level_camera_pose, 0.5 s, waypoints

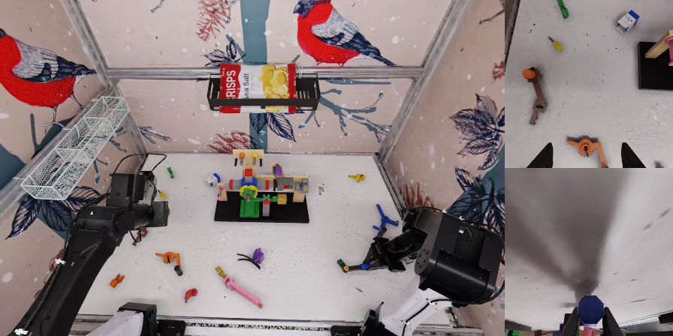R 356 777 311, -48 88 -6, 12 0 -99, 18. L -293 594 399, -2 79 61, 100 0 3, 56. Camera 802, -1 72 70, 100 2 0
R589694328452588494512500401018 L427648350498579561600500503056

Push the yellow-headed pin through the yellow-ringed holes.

R575666333455589505485498401005 L417666383467569564589499547042
